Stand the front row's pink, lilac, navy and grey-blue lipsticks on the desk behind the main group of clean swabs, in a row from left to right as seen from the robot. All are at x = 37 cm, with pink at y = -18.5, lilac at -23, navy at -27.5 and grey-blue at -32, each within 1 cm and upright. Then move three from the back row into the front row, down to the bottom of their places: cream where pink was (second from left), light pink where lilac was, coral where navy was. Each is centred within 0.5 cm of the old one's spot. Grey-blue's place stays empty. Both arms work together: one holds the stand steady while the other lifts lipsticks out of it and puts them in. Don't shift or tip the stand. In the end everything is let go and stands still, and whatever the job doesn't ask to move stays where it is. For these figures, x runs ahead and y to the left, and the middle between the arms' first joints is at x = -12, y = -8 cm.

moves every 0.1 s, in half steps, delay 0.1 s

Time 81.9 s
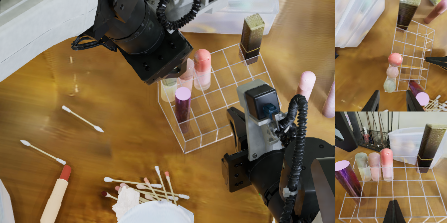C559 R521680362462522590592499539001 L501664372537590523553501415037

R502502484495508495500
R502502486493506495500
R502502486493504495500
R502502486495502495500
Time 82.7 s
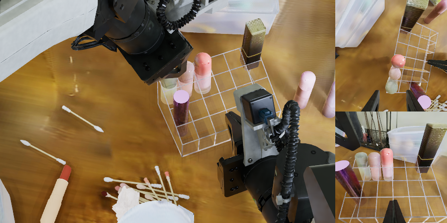C559 R521680360465524591593499536001 L501664372537590523553501415037

R504504497
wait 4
R500500502
R500496502
R499482508504500501516
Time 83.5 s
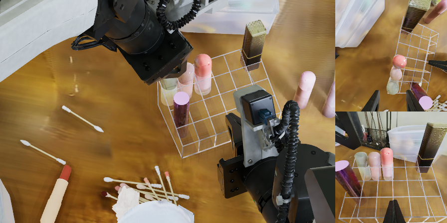C559 R521680359465525591593499536001 L501664372537590523553501415037

R498468514510500503516
R498458514513500504512
R498446516517500504500
R500418516521500505500
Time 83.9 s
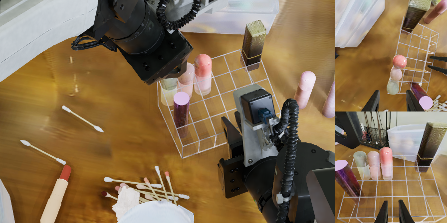C559 R521680359466526590593498536015 L501664372537590523553501415037

R501390518529500506500
R504378514529500508500
R508376511529500508500
R524426511513500506500
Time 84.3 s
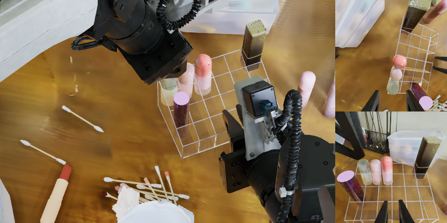C559 R521674359466525591593497536016 L501664372537590523553501415037

R535474515499500504500
R555490528497500505500
R558478540503500504500
R550456551513498504500
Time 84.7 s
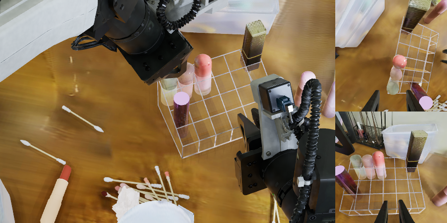C559 R527676358468533589594499534016 L501664372537590523553501415037

R529446548519496505500
R520454542517494506500
R519464536515494504500
R524466537515496504500
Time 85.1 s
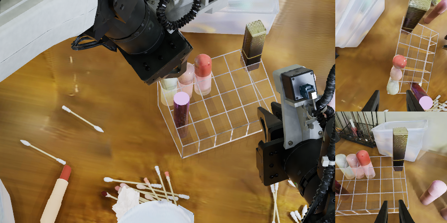C559 R533676360468535588594501534016 L501664372537590523553501415037

R526468537517498504500
R521468535517498504500
R515464534519496505500
R511464535519496505500
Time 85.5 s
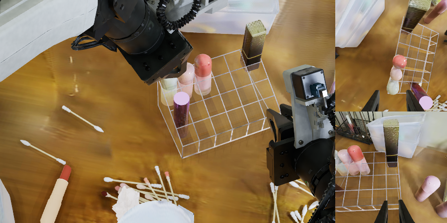C559 R536678360468538587594502534016 L501664372537590523553501415037

R509466535519498503500
R509470535519498503500
R509466535519498503500
R509460535521500503500
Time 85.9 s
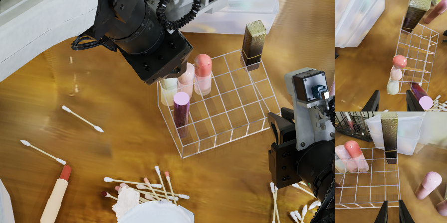C559 R536680360467540586594503535016 L501664372537590523553501415037

R509454537523500505500
R509452537523500505500
R509452537523500505500
R509452537523500505500
R507454533523500503500
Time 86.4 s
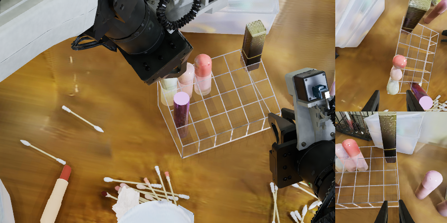C559 R537680361467539586594503535016 L501664372537590523553501415037

R503458524521500503500
R500464516516500502500
R500472512514500502500
R501478508510500501500
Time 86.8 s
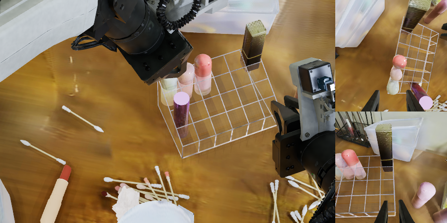C559 R537677364466534588593502536016 L501664372537590523553501415037

R501486506506500501500
R502494502
hold
hold
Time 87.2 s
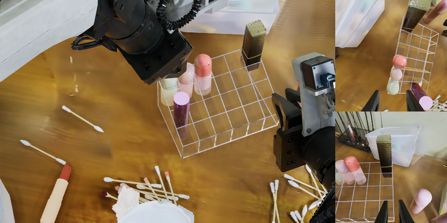C559 R538675365466530589593501536016 L501664372537590523553501415037

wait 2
R500510500 L502512502
R500516502500502500500 L503524504496500503500
R500516502 L502524502
R500518502 L503530504
R503514504504502497500 L503522504498500500500
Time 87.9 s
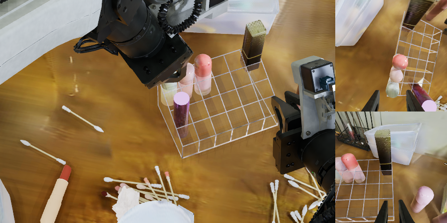C559 R538677365466531589593501536016 L501667372535591521553499415037

R501514504 L503520504
R501514504 L503524504498500500500
R501510504 L502526502496500503500
R503510504 L502522502
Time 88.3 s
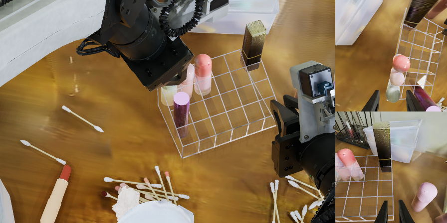C559 R538679365466530589593501536016 L501669372535592520553499415037

R502514502504502497500 L502514502
R502514502 L502502502
R500508502
R500510500
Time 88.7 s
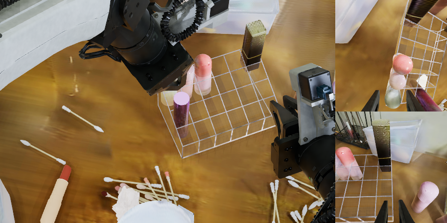C559 R538680366466528590593500536016 L501672372534592519553498415037

R502510500
R502510498
R502510498 L503498504
R502510498
R502510498
R502510498
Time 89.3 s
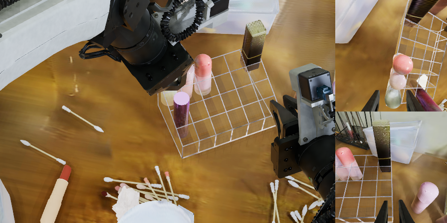C559 R538680366466528590593500536016 L501672372534592519553498415037

R500510498
R500510498
R502510498
R504508497
R502508498
R502508498
R502510498498500500493 L500500500500500500491
R502510500498502500493 L500500500500500500491
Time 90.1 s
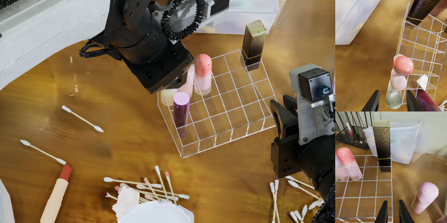C559 R538680366466527590593500536014 L502671372534592520553498415035

R500510500498500500490 L500488498502500498482
R500510498498500500492 L497476494504500497482
R502510498 L497446492509500495485
R500510498 L496418488513500492486
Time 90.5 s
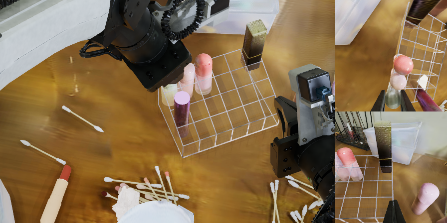C559 R537680366466527590593499536001 L502671372534592520553498415021

R500510498 L494420489513500492491
R502510498 L492396489519500489491
R502510498 L492386489522500487491
R500510498 L494406489518500487490
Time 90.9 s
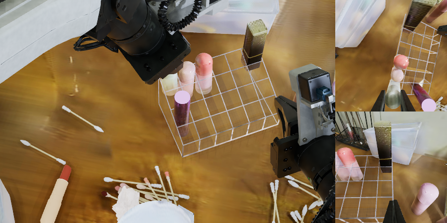C559 R538680366466526590593499536001 L501664372536590524553501415021

R499510496 L494410489518500487490
R500510498 L494418487517500490490
R500510498 L494432485513500492490
R500508498 L493436483511500492490
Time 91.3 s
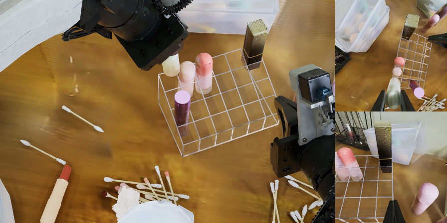C559 R538680366466526590593499536001 L501654372540586531553505416021

R500508498 L493444483509494491490
R500508498 L494450485507488491490
R499510496 L495458482503476490490
R499508496 L497466480500466488490
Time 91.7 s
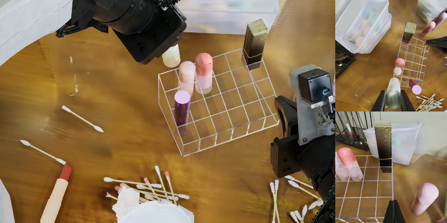C559 R538680366466526590593499536001 L501649372541584534556506417021

R500508498 L503476475496458488490
R500508498 L506482475494450487490
R500508498 L505484479494446487490
R500508498 L503486481494442485490
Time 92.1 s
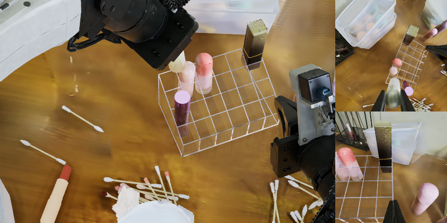C559 R538680366466526590593499536001 L503649369537585538569502428021

R500508498 L502478486496440484490
R500508498 L502470488499438482490
R498508498 L503466490499438482490
R500508498 L503464492499436482490
